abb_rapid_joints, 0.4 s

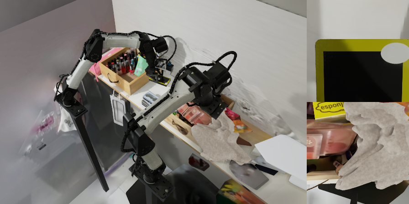R joints -14 76 97 -84 -6 -11, 269 -358 306, 47 -1 -88, -3 -100 0, 94. L joints -28 130 116 -61 16 45, 421 29 97, 10 -36 -93, -97 -25 0, 56. Camera -293 -592 1014, 47 44 -77, 68 -73 0
T_ROB_R: MoveAbsJ [-13.9,76.1,97.5,-84.1,-5.9,-10.6], vmax, fine, tool0;
T_ROB_R: g_MoveTo 94.0;
T_ROB_L: MoveAbsJ [-28.5,129.6,116.3,-61.1,15.5,44.7], vmax, fine, tool0;
T_ROB_L: g_MoveTo 55.7;

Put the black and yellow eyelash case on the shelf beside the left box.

T_ROB_L: MoveAbsJ [-27.0,134.6,120.7,-62.2,14.7,44.0], vmax, fine, tool0;
T_ROB_L: g_MoveTo 44.6;
